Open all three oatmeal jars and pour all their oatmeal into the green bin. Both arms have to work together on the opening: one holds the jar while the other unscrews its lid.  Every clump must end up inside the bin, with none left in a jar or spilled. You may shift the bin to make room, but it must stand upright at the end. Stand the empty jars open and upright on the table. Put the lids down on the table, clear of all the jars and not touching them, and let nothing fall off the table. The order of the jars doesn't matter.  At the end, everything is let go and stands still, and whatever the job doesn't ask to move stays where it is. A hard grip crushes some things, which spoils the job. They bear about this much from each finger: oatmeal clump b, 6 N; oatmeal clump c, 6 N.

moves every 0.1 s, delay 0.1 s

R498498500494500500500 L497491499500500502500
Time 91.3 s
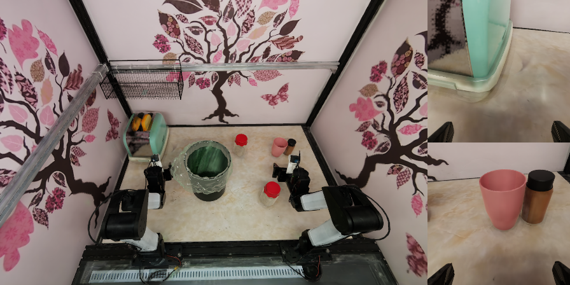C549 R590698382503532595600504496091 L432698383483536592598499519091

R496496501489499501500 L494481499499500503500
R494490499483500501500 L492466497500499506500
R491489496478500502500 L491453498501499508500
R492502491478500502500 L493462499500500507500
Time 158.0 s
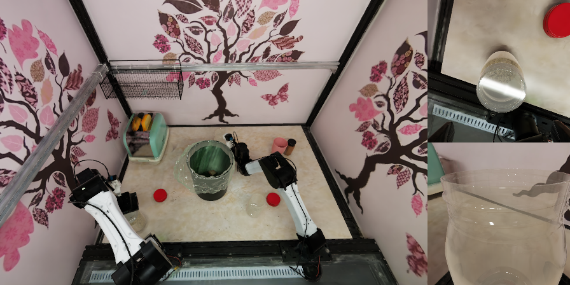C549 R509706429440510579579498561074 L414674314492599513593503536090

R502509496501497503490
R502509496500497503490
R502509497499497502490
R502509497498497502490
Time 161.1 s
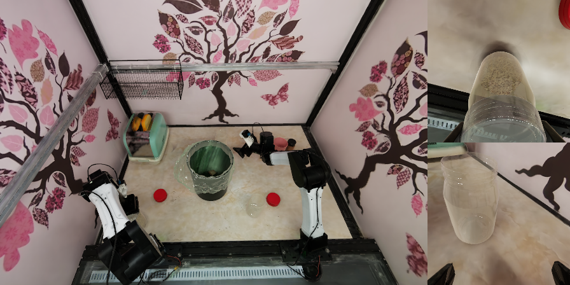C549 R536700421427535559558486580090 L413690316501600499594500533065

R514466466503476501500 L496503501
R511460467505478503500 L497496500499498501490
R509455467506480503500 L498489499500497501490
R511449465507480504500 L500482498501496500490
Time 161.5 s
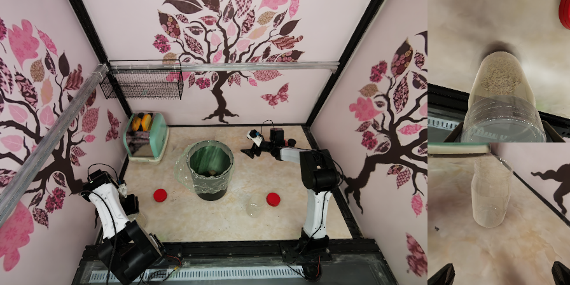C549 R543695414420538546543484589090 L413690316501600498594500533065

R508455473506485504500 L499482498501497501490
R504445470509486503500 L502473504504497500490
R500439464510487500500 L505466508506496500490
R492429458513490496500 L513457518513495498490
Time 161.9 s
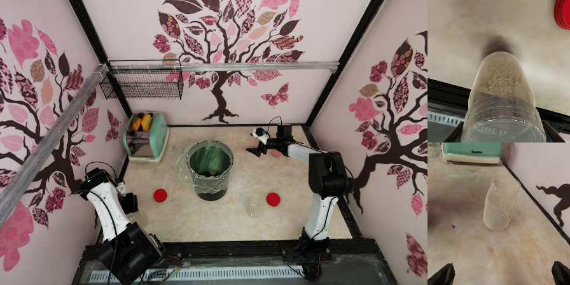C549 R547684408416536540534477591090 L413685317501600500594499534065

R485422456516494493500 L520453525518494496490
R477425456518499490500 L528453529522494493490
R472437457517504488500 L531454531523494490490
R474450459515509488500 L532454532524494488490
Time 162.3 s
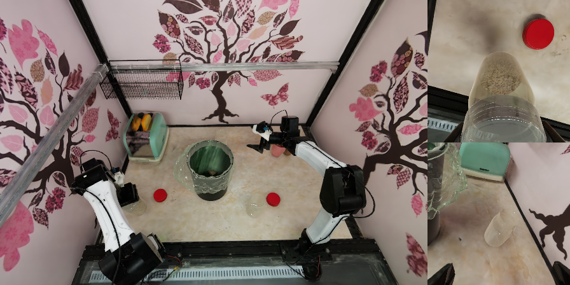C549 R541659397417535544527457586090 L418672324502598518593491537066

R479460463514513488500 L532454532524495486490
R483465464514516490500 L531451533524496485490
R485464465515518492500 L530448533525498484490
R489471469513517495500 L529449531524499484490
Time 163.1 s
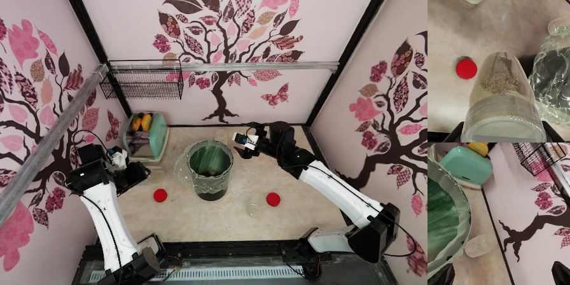C549 R525635375434531569531428562090 L434647338524581554584455530065

R490486482508506501500 L520454525519504488490
R488481482510505502500 L522453526518506488490
R488481483510504502500 L524453526518508488490
R488482484510504502500 L525454526517509488490
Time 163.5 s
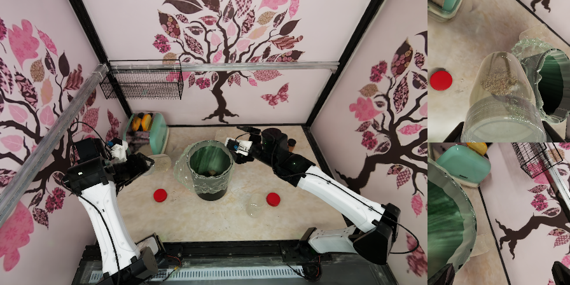C549 R519634370439530573530423556090 L440637343534570562579443521066

R482483481511504501500 L527457527515511488490
R478482480513504500500 L530460529514512489490
R473481480514504500500 L534465530512514489490
R472481484515506500500 L536469530511514490490
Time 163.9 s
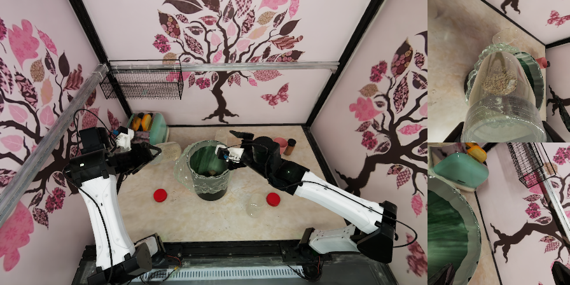C549 R511631362440525576528417549090 L449628349548560563574433507066

R475481490513508501500 L537472529510514491490
R479476492513508503500 L539474529509514491490
R491474498510507505500 L540476527508514492490
R499475502508505507500 L539477525508513492490
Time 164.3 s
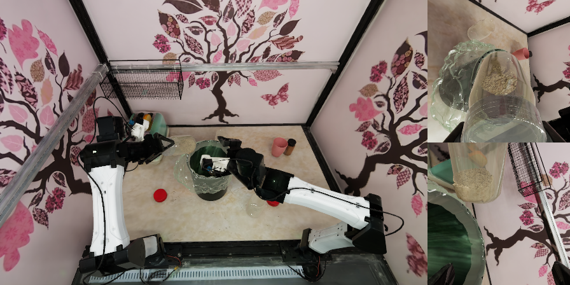C549 R501631357445520581524411539090 L461626356562555555568427496066

R503479504505503507500 L528479519508509494490
R502482503504501507500 L524480516508507495490
R501485501503500506500 L522480514508506495490
R500486501502499506500 L524481513508507495490
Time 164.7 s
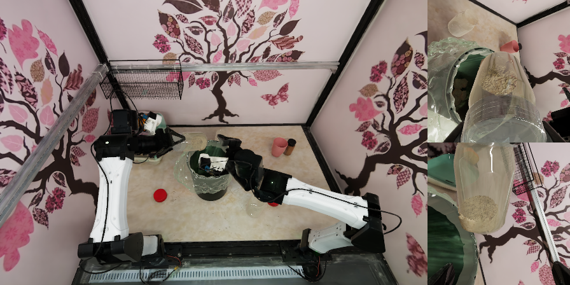C549 R502629357448517584526410534090 L470625360570552549564424490066

R500486501502499506500 L521483513508506496490
R500486500502499507500 L514483512508504496490
R499486500502499506500 L512483511508504496490
R499486500502499506500 L512484510507504497490
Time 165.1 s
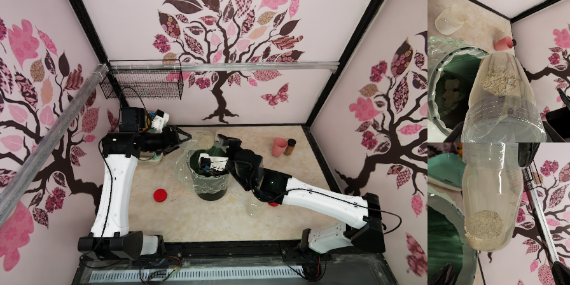C549 R502629357448517584526409534090 L475624361573551546562423486066

R499487500502499506500 L514485510507505497490
R499487500502499506500 L514485510507505497490
R499487500502498506500 L513484509507504496490
R499487500502498506500 L514483509508504496490
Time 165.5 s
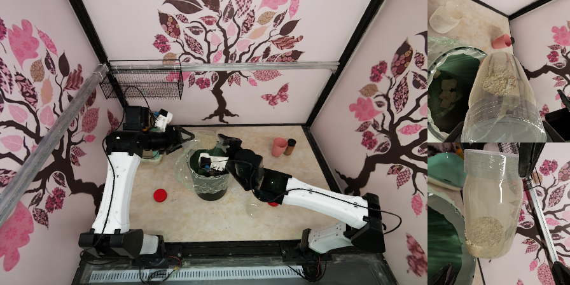C549 R502629357449517584526409534090 L478625362575551543561422485066

R499487500501498506500 L512482508508503496490
R498487499501498507500 L508484508507503497490
R498487499501498507500 L505485508507502497490
R498488499501498506500 L505485508507502497490
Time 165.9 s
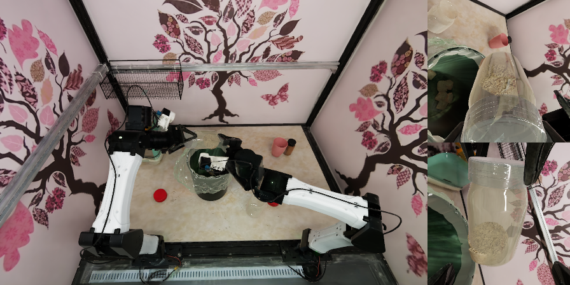C549 R502629357449516584526409533090 L480624362576550542560422484066

R499488500501498506500 L505485507507502497490
R499488500501498506500 L504485507507502497490
R499488500501498506500 L504485507507502498490
R498488499501498506500 L504485507507502498490
R498488499501498506500 L504485507507502498490
R498489499501498506500 L504485507507502498490
R498489499501498506500 L504485507507502498490
R498489499501498506500 L504487506507502498490
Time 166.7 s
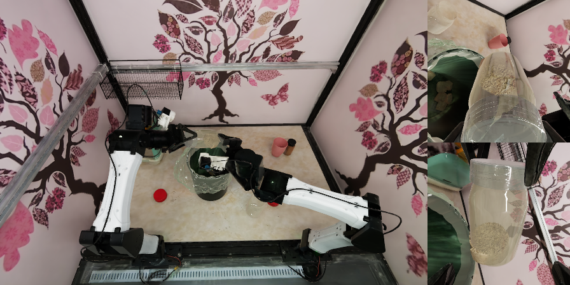C549 R502628357449516584526409533090 L480624363576549543560422483066

R498490499501498506500 L504489505506502498490
R498490499501498506500 L504489504505501498490
R498490499501498506500 L503490504505501498490
R498491499501498505500 L503490504505501498490
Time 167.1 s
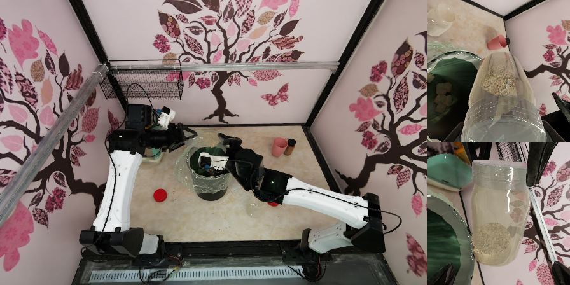C549 R502628357449516584527409533090 L480623363576548543559422482066

R498491499501498505500 L503490504505501498490
R498491499501498505500 L503491504505501498490
R498491499501498505500 L503491504505501498490
R498491499501498505500 L503491503505502498490
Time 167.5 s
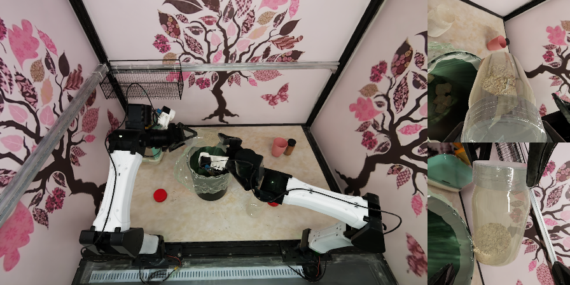C549 R502628357449515584527409533090 L480623363576548543559421482066

R498492499501498505500 L503492503504502499490
R498492499501498505500 L503492503504502499490
R499493498501498504500 L503492503504501499490
R499494498500498504500 L503492503504501499490
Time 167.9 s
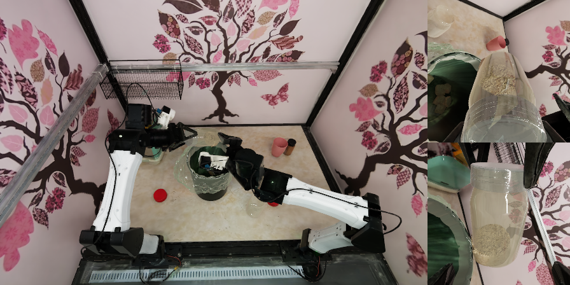C549 R502627357449514585528410532090 L480623363577548543559421482066

R499495498500498503500 L503492502504501499490
R499495499500498503500 L503492503504501499490
R499495498500498503500 L503492503504501499490
R499495498500498503500 L502492503504501499490
R499495498500498503500 L502492503504501499490
R499495498500498503500 L502492503504501499490
R499495498500498503500 L503492503504501499490
R499495498500499503500 L503492503504501499490
R500495499500499503500 L502492503504501499490
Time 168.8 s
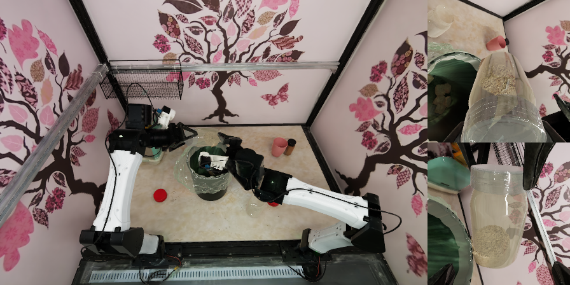C549 R502627357448514584528410533090 L480622363577548543559421482066

R500495499500499503500 L502492503504501499490
R500495499500499503500 L502492503504501499490
R500495498500499503500 L502492503504501499490
R500495499500499503500 L502492503504501499490
R500495499500499503500 L502493502504501499490
R500495499500499503500 L502495502
R500495499 L501498501
R500495499
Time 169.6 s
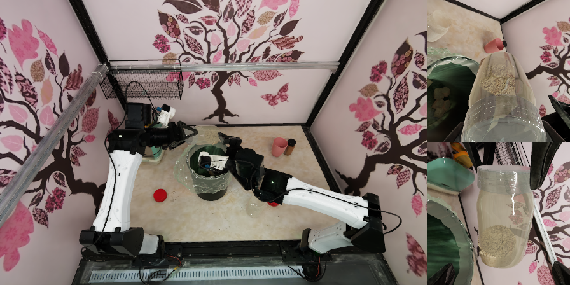C549 R501627357448514584529410533090 L481621364577546544558422479066

R500495499
R501496499
R501496499
R501497499
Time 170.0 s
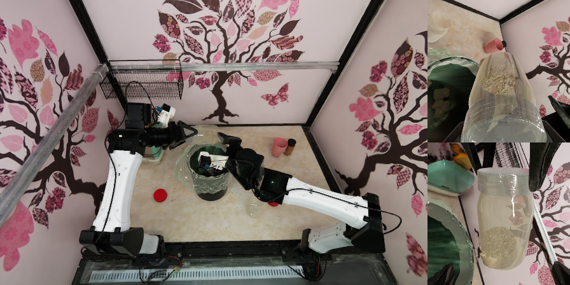C549 R501626357447514584530410533090 L481621364577545544558422478066

R502497500
R502498499
R501499507
R501500516501499502500 L500500500499500499490
R499501524 L501500500498499499490
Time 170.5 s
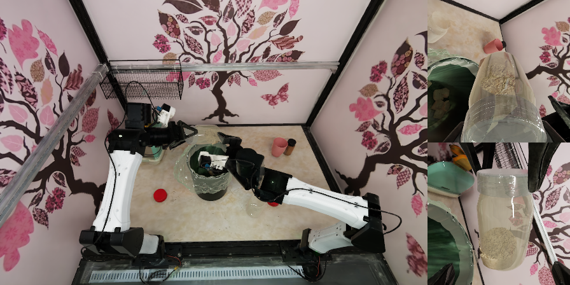C549 R501626358447513583530411533090 L481620364577545544558422478066

R495504527501498502500 L500500500498499499490
R488508526501497501500 L500501500497499499490
R485508526500496500500 L500501500497498499490
R483506524501496501500 L500501500497498499490
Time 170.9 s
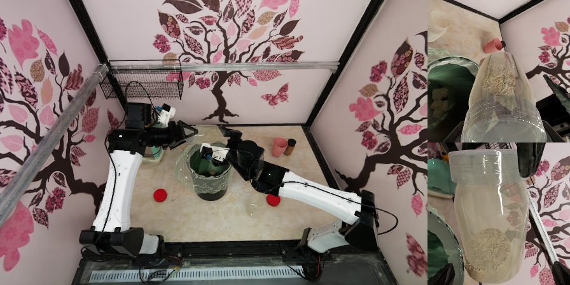C549 R501627366446511584533412533090 L481620364578545544558421479065

R482503522501497501500 L500501500497498499490
R484504517 L499501501497498499490
R486503514 L499501500497498499490
R490503512
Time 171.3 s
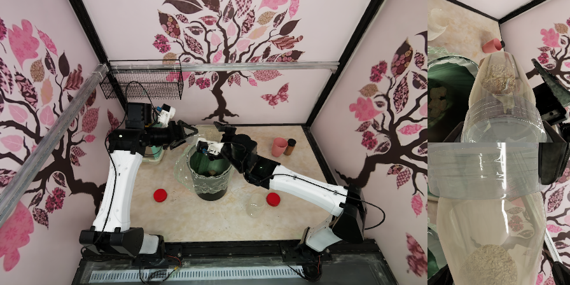C549 R497628373444510583534412533090 L481620364578545544557420481065

R492503511
R494505508501499499460
R496505506501499499460
R498501505501500500460 L498504499
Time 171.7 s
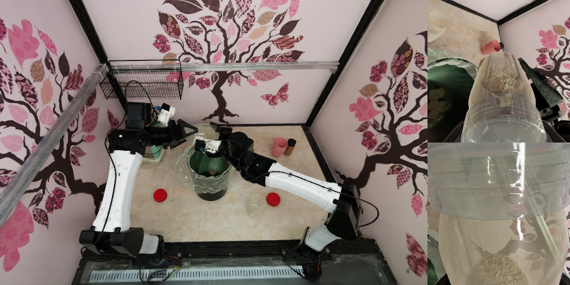C549 R494628375443510582533412534074 L481619364578544545556420481065

R499501505501501499460 L499504498
R500501505501501499460 L499504498
R500501505 L499504498
R497502501 L499504498
R494504498501501498490 L499504498
R494504498 L499504498485493493490
R496503500 L499504498473486486490
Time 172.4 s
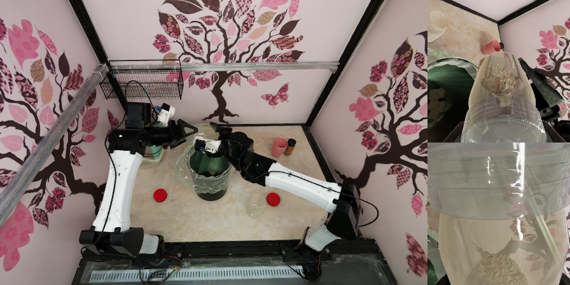C549 R494628375443510581533412534074 L481620365578544545556419482065

R496503500 L499504498458478478490
R496503500 L499504499448472471490
R496503500 L499503499441468467490
R496503501 L500503499437466465490
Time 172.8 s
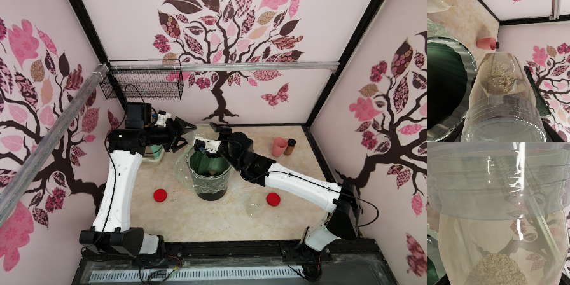C549 R494629375443511582533412535074 L481620364578544545538410522065

R496502501 L499503498447472471490
R497502501 L498501498458478477490
R497502501 L498500497467483482490
R498501501 L497499496471485484490
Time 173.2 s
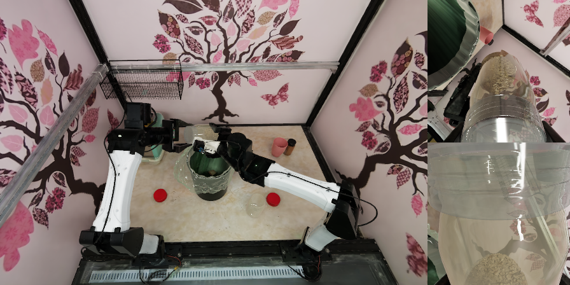C549 R494629375444510582533412534074 L480620364577545545503427568065

R499502501 L496500496474487485490
R499504502 L496500495477488486490
R500504502 L496499494487495493490
R500503502 L495498494497500498490
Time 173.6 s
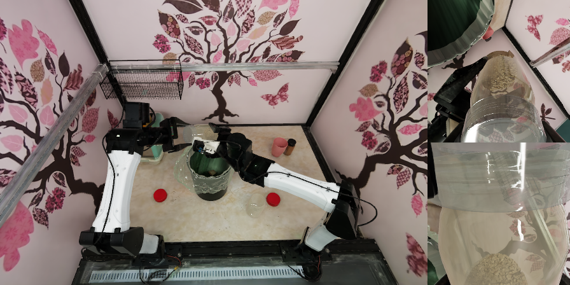C549 R493629375443510582533412534074 L479620364577545545484445582065

R500502502 L494496493506505503490
R500502502 L494496493511509506490
R500502502 L492495492506505503490
R500502502 L492494492500502499490
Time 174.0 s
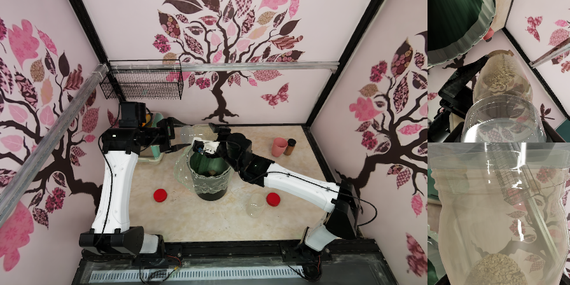C549 R493629375443510582533412534074 L477618362577545545486443581065

R500503502 L494496493495500496490
R501502502 L494496494497501498490
L493498496500502500490
R502498500 L492499497502502502490
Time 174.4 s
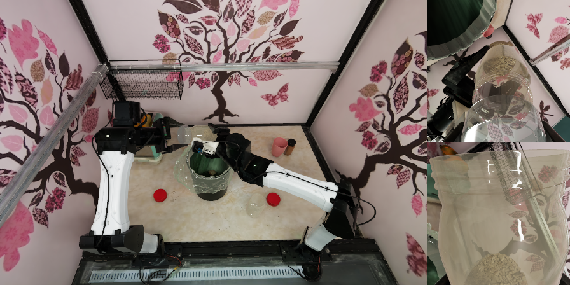C549 R493630375443511582532411534074 L475616360578544544485444582065

R502498500 L492500496504503503490
R502498500 L493500497504503502490
R502498500 L495501499503503502490
R502498500 L497502500502502501490
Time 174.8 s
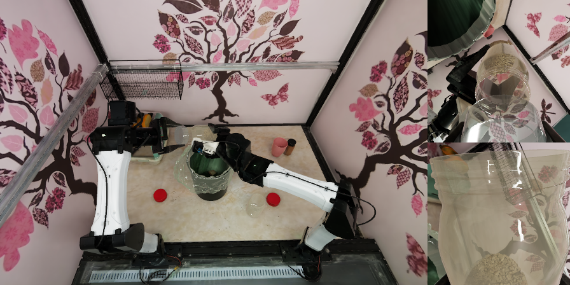C549 R493630375443511582532411534074 L473615359578544544487442581065

R502498500 L499501501
R502498500 L498501502
R502498500 L498502502
R501499500 L498502502
L498502502
L498502502
L498502502
L498502502
L498502502
L498502502
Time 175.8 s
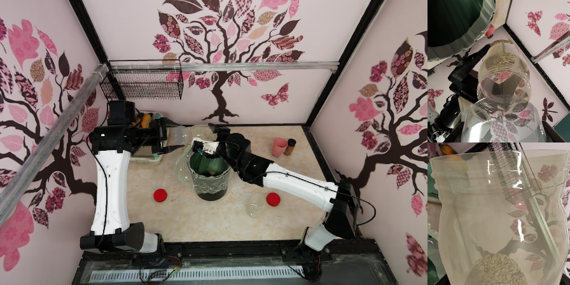C549 R493630375444511582532411534074 L473615358578544544489441580065

L499502502
L500502502
L500502502
L500502502
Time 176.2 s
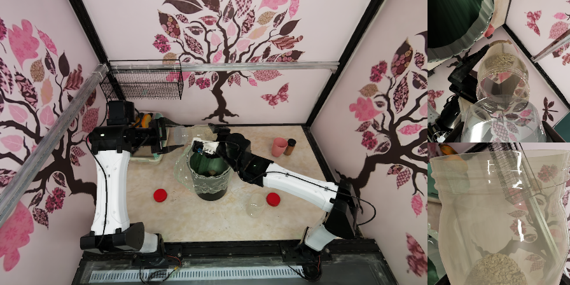C549 R493630375444511582532411534074 L473615358578544544489440579065

L491506501498499502490
L483509501497498504490
R510499499500501497490 L476519503495496507490
R518499499501503493490 L475526503494496509490
R530498498502504488490 L476534503492496511490
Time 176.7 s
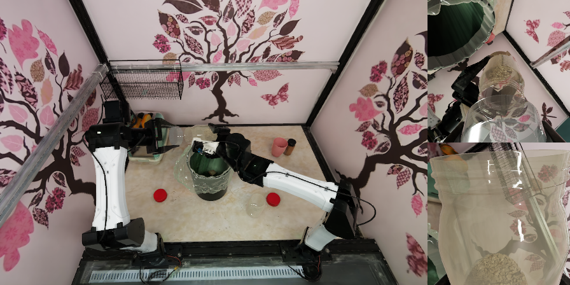C549 R493630375444511582531411533074 L467618360576547545488442580065

R539498497503506484490 L475540505490496512490
R543502498503507479490 L475546506488496513490
R542508498503507476490 L475548506488496514490
R536514498502507473490 L476548505488496515490
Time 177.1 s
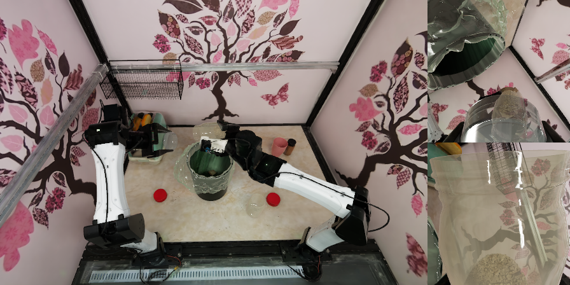C549 R504624374450513585522406527074 L460627362569557544490447584065

R533517498501507471490 L476547505488496515490
R527516498501507470490 L477548506488497516490
R524511498501507471490 L477549507487497516490
R519503497502506472490 L479549510487497516490
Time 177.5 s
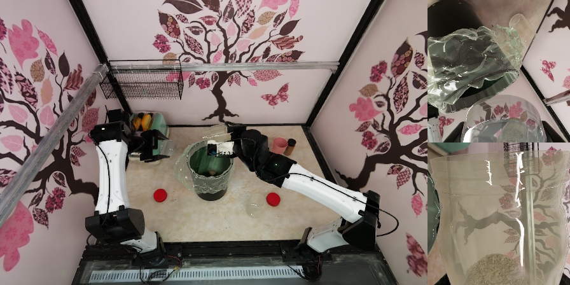C549 R512626373459521589500403523074 L455640363561569538494456589065

R516499497503506473490 L481548512487498517490
R510500496503505473490 L484548514488498517490
R504505496502505471490 L487548514488499517490
R500509498501505470490 L489548514488498517490
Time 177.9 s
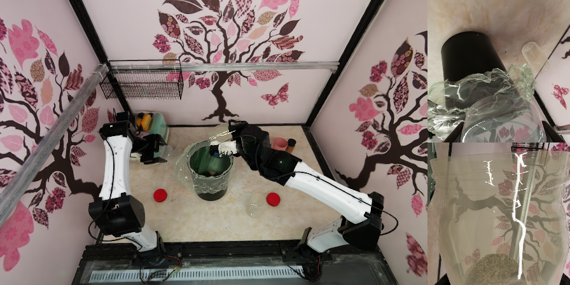C549 R517622372470524592481404519074 L450654367551581530498466594065

R498513499501505469490 L489548514488497517490
R498514499500505469490 L489548513488496517490
R499512499501506469490 L489548512488496517490
R498510499501506469490 L489548511488495517490
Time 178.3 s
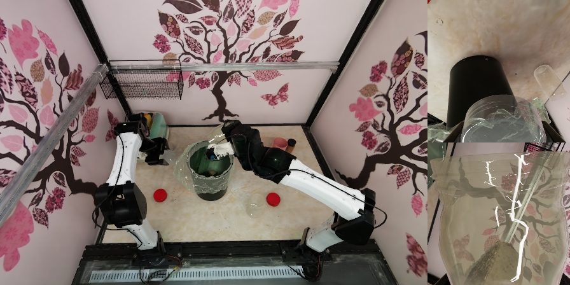C549 R516621371479527594459411517074 L449667372540589521503476597065

R497511498501505469490 L490549510488495517490
R496511498500505468490 L490549509488495518490
R496512498500505468490 L490549509489494518490
R495514498500505468490 L491548509490494518490
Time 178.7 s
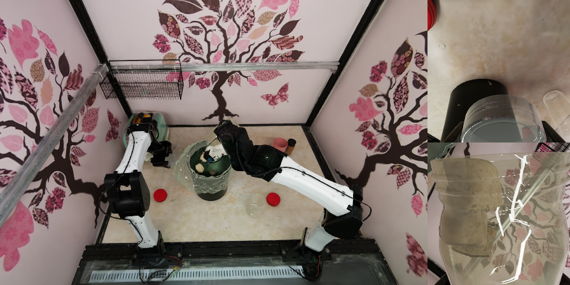C549 R513619371489528595439422516074 L448681376529595512504486599065

R495516498500505467490 L491547509490494518490
R494516498500505466490 L492547509491494517490
R493516498500505466490 L492547508492494517490
R494517498499504468490 L492547505493494516490
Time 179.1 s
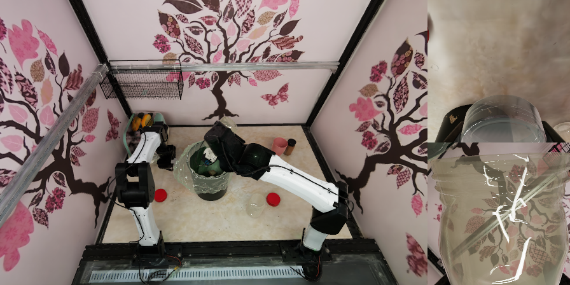C549 R510619370499527596424438516074 L448695380517599505503495600065

R495517498499504471490 L492545503494494514490
R499516499499504477490 L492533501496495511490
R501515499498503482490 L492529499497496510490
R502514499498502486490 L493525498498497509490
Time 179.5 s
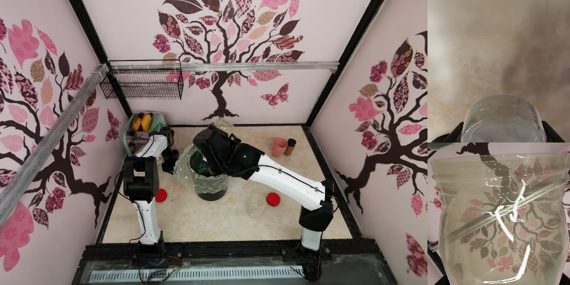C549 R508619370506525597414452518074 L448706382509600501500499600065

R501513499498502489490 L494526496497498508490
R500514499498501490490 L495526495496498507490
R499514499498501491490 L494520495497498506490
R499515499498501491490 L495517495497498506490
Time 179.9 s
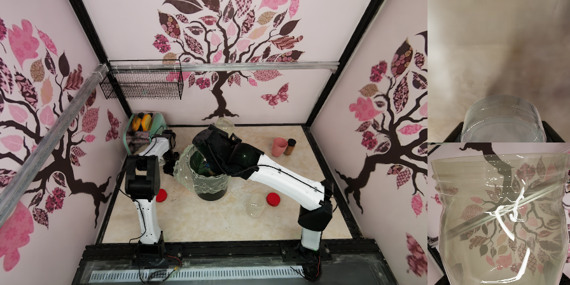C549 R509619370508525597413455519074 L448712382506600501500499600065

R499515500498501491490 L495515494497498506490
R499515499498501491490 L495516493497498506490
R499515499498501491490 L495517492496498506490
R499515499498501491490 L495517491496498506490
